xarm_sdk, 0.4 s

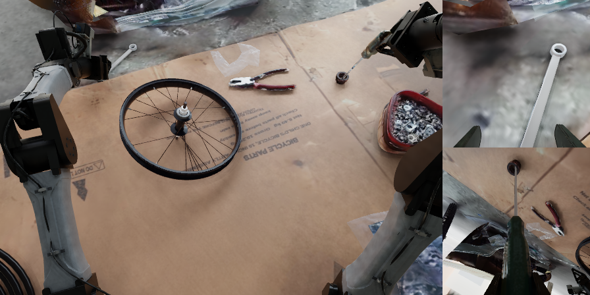R 500 -363 267, 62 20 -76, -70 57 -42, 29. L 674 360 36, 78 -10 -62, -13 -99 1, 69. Camera -1 -5 697, 50 -1 -87, -1 -100 1
right.set_servo_cartesian([500.2, -362.6, 267.2, -150.8, 29.7, -113.6])
right.set_gripper_position(266)
left.set_servo_cartesian([673.8, 359.8, 35.7, 179.3, -51.8, -6.6])
left.set_gripper_position(641)

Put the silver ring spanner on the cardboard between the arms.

right.set_servo_cartesian([453.7, -348.7, 283.7, -154.2, 30.0, -114.2])
right.set_gripper_position(0)
left.set_servo_cartesian([687.4, 355.4, 14.9, 179.6, -52.2, -8.7])
left.set_gripper_position(632)
